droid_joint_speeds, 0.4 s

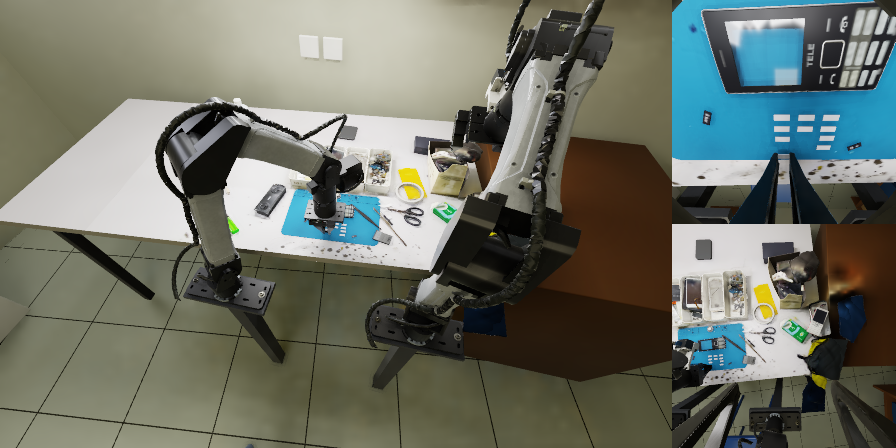R joints -13 76 99 -85 -7 -12, 271 -274 311, 47 1 -88, 0 -100 -1, 93. L joints -42 100 59 -49 0 -47, 218 32 25, 1 -1 -100, 8 -100 1, 14. Camera -231 -95 654, 60 13 -79, 22 -98 0

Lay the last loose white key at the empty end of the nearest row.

[0.00, 0.00, 0.00, 0.00, 0.00, 0.00, 0.00, 0.00, 0.02, -0.01, 0.02, -0.01, -0.01, 0.90]
